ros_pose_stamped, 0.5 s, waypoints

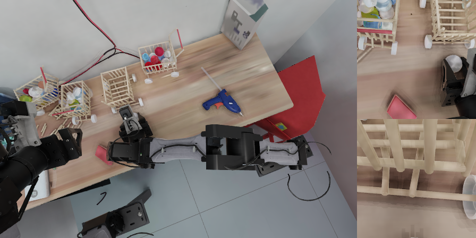R 322 141 16, 84 -2 -54, -1 -100 2, 42. L 261 284 273, 50 -20 -84, -12 -98 16, 87. Camera 104 45 760, 20 -8 -98, -36 -93 0
right_pose: {position: {x: 0.3217, y: 0.1413, z: 0.0157}, orientation: {x: 0.876, y: 0.001, z: 0.481, w: 0.010}}
right_gripper: {position: 0.0418}
left_pose: {position: {x: 0.2612, y: 0.2845, z: 0.2732}, orientation: {x: 0.960, y: -0.036, z: 0.262, w: 0.095}}
left_gripper: {position: 0.0868}

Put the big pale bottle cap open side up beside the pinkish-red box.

right_pose: {position: {x: 0.3048, y: 0.1405, z: 0.0553}, orientation: {x: 0.877, y: 0.002, z: 0.481, w: 0.012}}
right_gripper: {position: 0.0317}
left_pose: {position: {x: 0.2612, y: 0.2846, z: 0.2732}, orientation: {x: 0.960, y: -0.035, z: 0.263, w: 0.094}}
left_gripper: {position: 0.0862}
